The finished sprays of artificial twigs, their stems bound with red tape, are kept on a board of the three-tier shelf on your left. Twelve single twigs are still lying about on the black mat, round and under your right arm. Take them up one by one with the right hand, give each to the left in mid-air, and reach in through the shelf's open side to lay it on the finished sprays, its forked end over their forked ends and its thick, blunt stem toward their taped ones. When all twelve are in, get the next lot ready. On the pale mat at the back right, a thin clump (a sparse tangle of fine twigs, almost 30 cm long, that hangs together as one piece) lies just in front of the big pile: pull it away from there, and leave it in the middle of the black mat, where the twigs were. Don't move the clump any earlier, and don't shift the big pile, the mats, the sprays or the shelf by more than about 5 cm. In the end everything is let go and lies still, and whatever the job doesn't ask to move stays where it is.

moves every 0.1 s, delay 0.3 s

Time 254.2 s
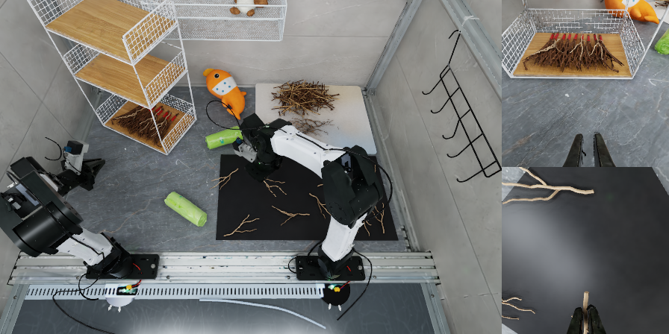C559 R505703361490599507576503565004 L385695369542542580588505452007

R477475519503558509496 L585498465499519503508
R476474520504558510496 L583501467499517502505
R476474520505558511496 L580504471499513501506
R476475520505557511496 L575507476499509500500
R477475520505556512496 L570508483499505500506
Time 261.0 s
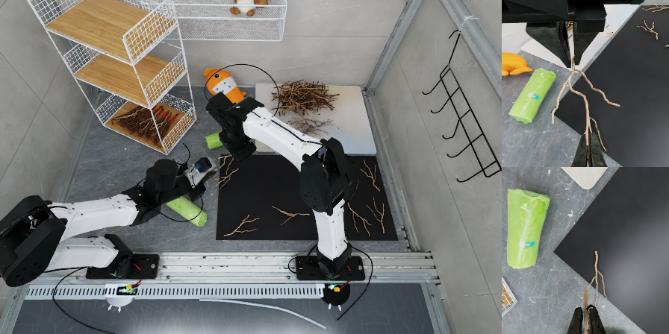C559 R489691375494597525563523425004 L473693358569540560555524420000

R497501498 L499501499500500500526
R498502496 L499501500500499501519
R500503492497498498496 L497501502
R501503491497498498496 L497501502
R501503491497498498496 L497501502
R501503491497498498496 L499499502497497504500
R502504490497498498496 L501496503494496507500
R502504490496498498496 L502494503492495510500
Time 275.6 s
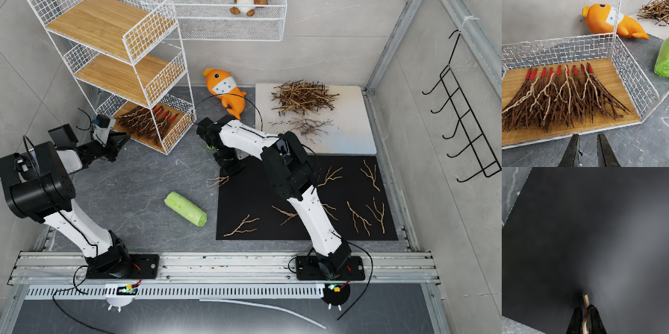C559 R486714372507600504558500418005 L407696389559537572576506435019

R511458511512502510496 L555491452502501506500
R505477510509501505496 L554495451501500505500
R501484510507500502496 L552501448498499504500
R502484509507500501496 L549505448497497504500
R502482510507500501496 L545509451496496504500
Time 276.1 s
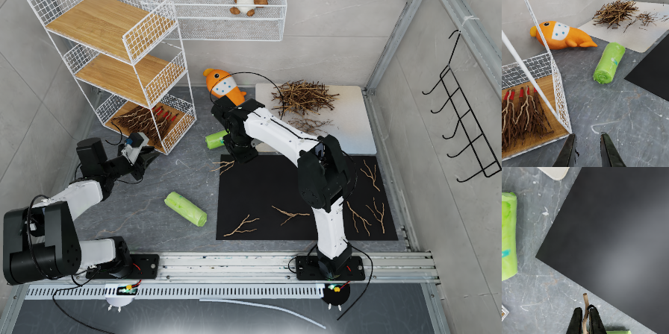C559 R490697372493599514554515418005 L434689369564536568566520428022

R502482509507501501496 L540513453495494505500
R503482509507501501496 L527516465494491505505
R503483508506501501496 L516516475494488506505
R502486507505501501496 L498516493495486505500
R501491506503501500496 L488513503497486503500
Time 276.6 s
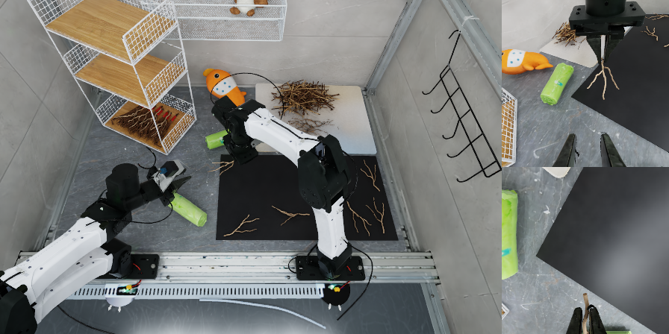C559 R490696373492599515555517418005 L459685347571535561555526421023

R501497503 L485508509498488502500
L488506506499492501500
R501504499 L491506503499495501500
R501504499 L493505501499496500500
R501503499 L494505501499497500500
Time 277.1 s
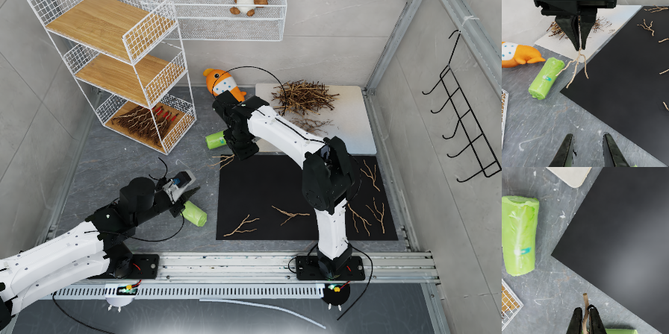C559 R490692375491597520554522419005 L460688345564540566561525425026

R501503499 L496505500
R500503499 L498503500
R499503499
R499503499
R499503499
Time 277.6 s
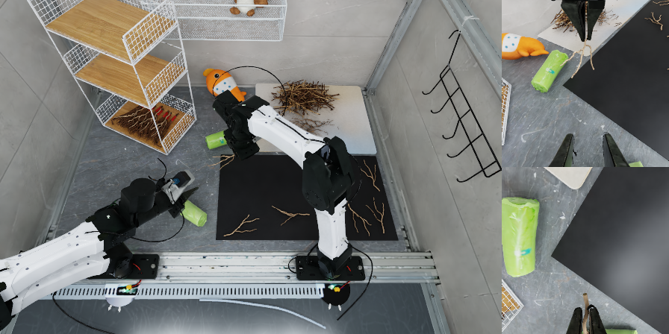C559 R491692375491598520554522419005 L458690346561542567563525427026

R499503499
R499503499 L506498512499507501500
R499503499 L513497524497514502500
R499503499 L527493538497521501500
R499502500 L545484541499530498500
R500502500 L551475532505528494500
L548473522508523492500
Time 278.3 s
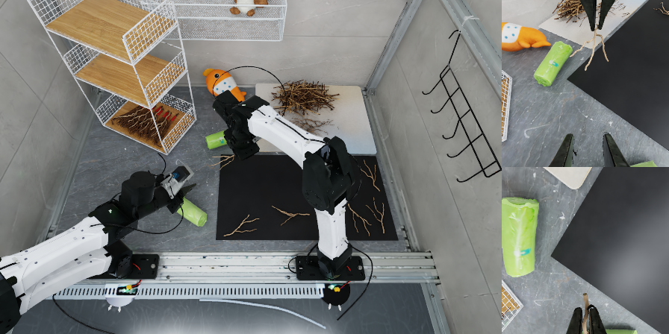C559 R491692375491598520554521419005 L458696355561553559559520422026

L535473509509516492500
L523480504507511494500
L516483500506508496500
L513486499505506497500
L512487500504506497500
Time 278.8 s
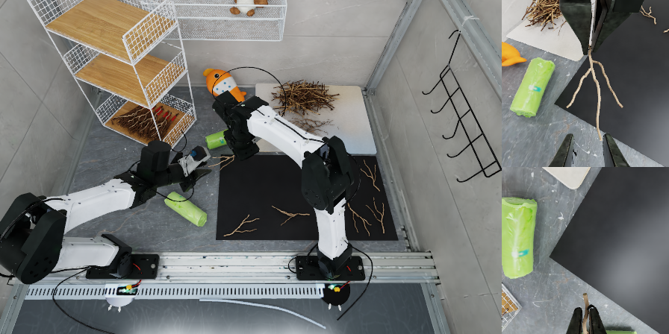C559 R491693375492598520554521419005 L468693363571550549546518413026

L511487500504505497500
L509489501504504498500
L506494500502503499500
L503498499
hold
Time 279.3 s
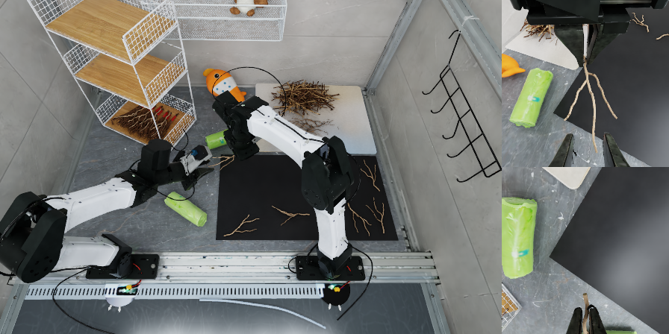C559 R491693375492598520554521419005 L471690363575546547543521412026

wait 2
L500502499
L501502498
L500502498
L499502499
L498502500500499500474
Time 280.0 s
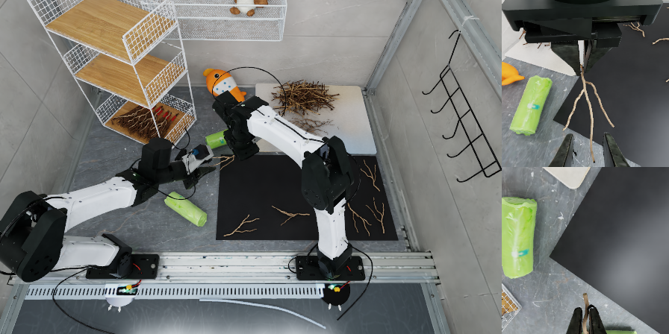C559 R491693375491598519554521419005 L472689363576546546541521411026

L498502500500499500474
L498502500500499500490
L498502499
L498502499
L498502499
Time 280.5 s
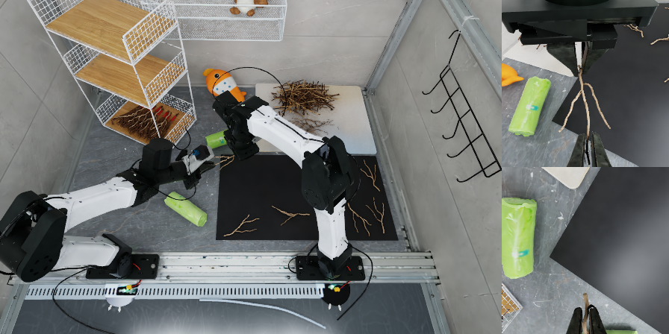C559 R491693375491598519553521418005 L472689362576546546541521411005

L499502499
L499502499
R500500500501499500524 L499502499
R500500500501499500524 L499502499
R500500499500500500517
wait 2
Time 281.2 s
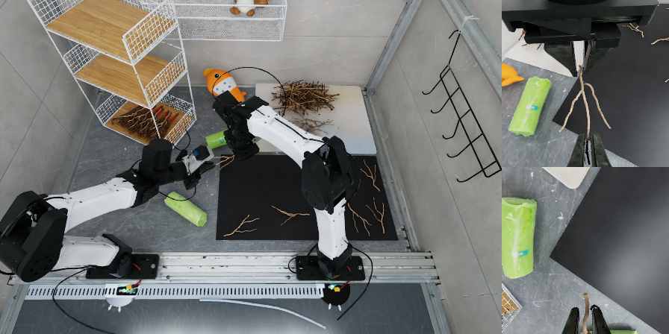C559 R491693375491598519554521419027 L472690362576546546542521411005

hold
R510489499500498500500
R519479498500495500500
R529479491501481500500 L486499497500498500496
R536482484502469501500 L472500494500497500496
R537495475504456501500 L448502492498493500496
R532505473506447502500 L431506491497490499496
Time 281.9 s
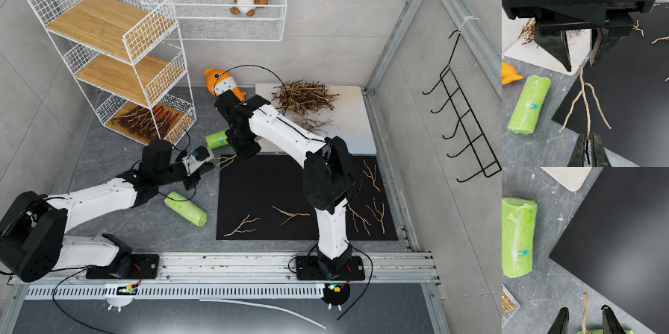C559 R494690375491598519558521421027 L471690362576545547542521412005

R527512474509441503505 L423511486495486498496
R524512477511438505505 L424515479493486498496
R523511479514437507505 L429516470492484496496
R523510480516437508500 L432517464491482495496
R522510479519436509500 L439521462490481492496
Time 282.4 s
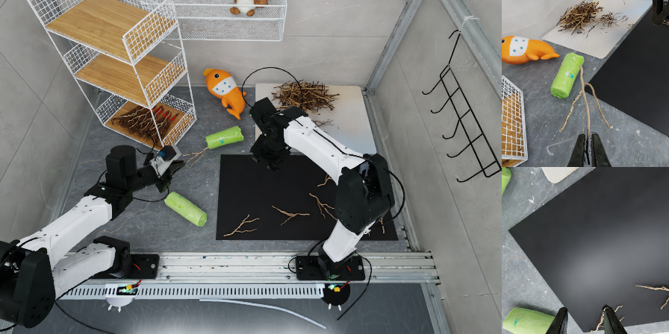C559 R514694360481597511593522471032 L439688361561541568566521428005

R522510478520436509500 L445523464489481490496
R522510477522436510500 L448526482489487487496
R522510476524436510500 L449525498491493486496
R522510475525437511506 L451519520495502487496
R522510474527437512506 L449504537502507492496
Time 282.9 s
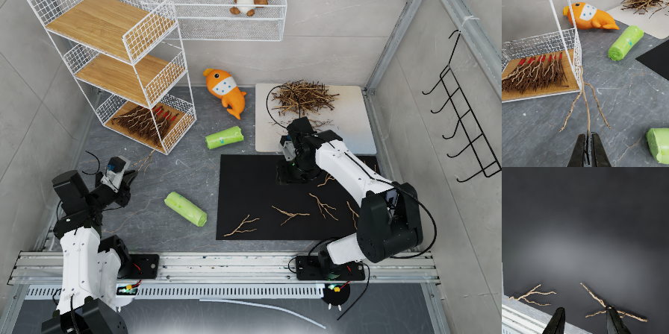C559 R528700350468594508590528534033 L409691353535542584588516456005

R522510473528438513505 L455490545509510500496
R522511471529438513500 L462487543511510503496
R517508472526445512500 L479486526510508503496
R512506475524451512500 L492491512507506500496
R502502481517464510500 L502494502505504498496
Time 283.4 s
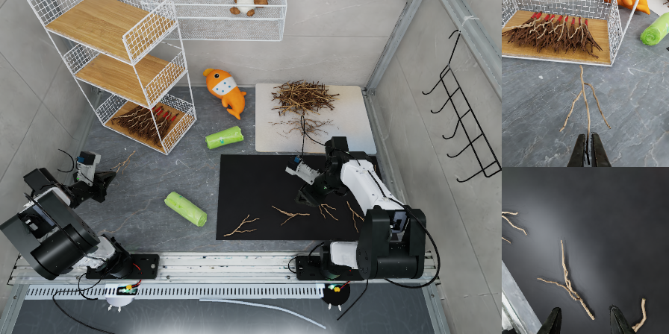C559 R543707340453588506541516590040 L388700365541547578589497455005

R494499488510476509500 L503495500504503497496
R491496492505486507500 L502496500503503497496
R491496494501493507500 L503496500503503497496
R491497495499497506500 L502497500502502497496
R492497495498499506500 L501498500501501497496
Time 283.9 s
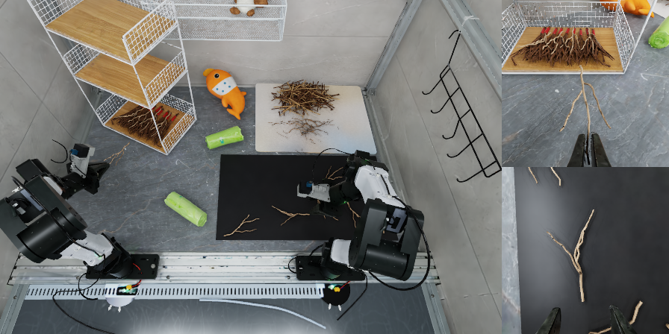C559 R547708336447585504507500600040 L387699367543544579588501452005

R493497496498500505500
R495498496498500503500
R497499497
hold
hold
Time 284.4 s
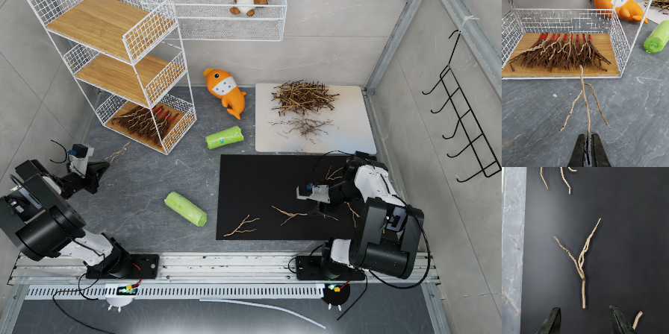C559 R545707335443582502504500600040 L387698367545542579587500450005

hold
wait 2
R500507501 L505502513
R500512501 L510503527498501500496
R499523502500499500500 L518505550497502500496
R499530504 L522507567496501501496
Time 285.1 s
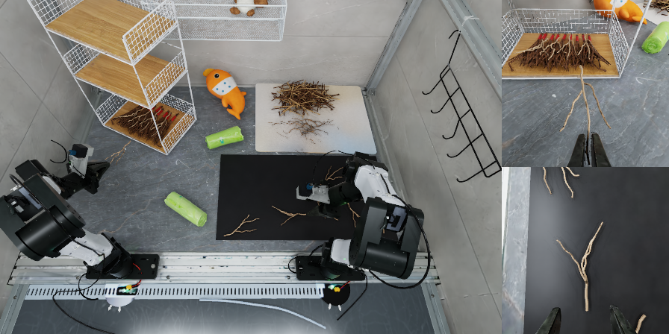C559 R545708334443582502504501600040 L387698368545541579587499451005

R500531507503498499500 L520506580497498503496
R501529509505498498500 L518503585498496503496
R502521513507499498500 L514504583499494503496
R502517512506499498500 L513506578500494503496
R502510511506499498500 L509511558500494503496
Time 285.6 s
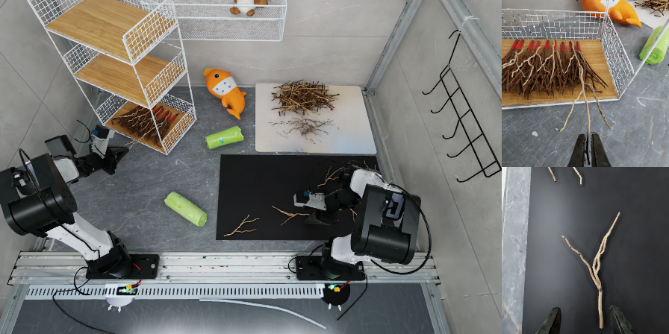C559 R544719332441581497503507600040 L401702394555546570581493442005

R502505509505499498500 L506515541500494503496
R502503507504499498500 L501515525501494502496
R502503506503499498500 L500513519502495503496
R503503506503499498500 L499507514503496503496
R502503505503499498500 L499500512504497503496
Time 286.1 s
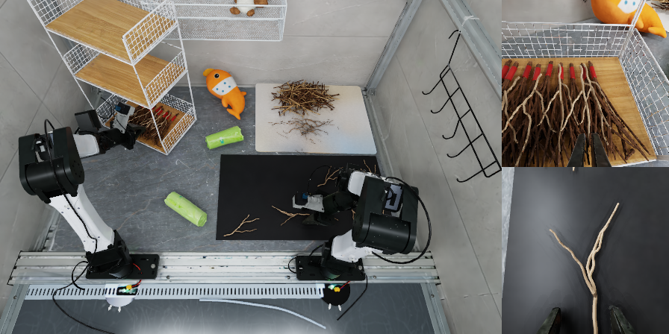C559 R544721333441581499504504600040 L406707411554548570582492443005

R502503504502499498489 L499499509503497503514
R502503503502499498489 L499499508502497503512
R503503501500499498494 L499499507502497503510
R503502499 L499500507502497503500
R502502499 L500500506502498502500
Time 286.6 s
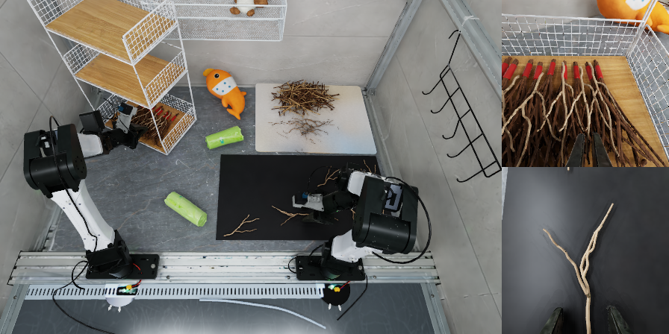C559 R544722335441581501503501600030 L406709413552547571583492444016

R502502499 L499500504
R503502499499500498480 L499500502
R503502499499500498480
R502502499500500498488
R502502500
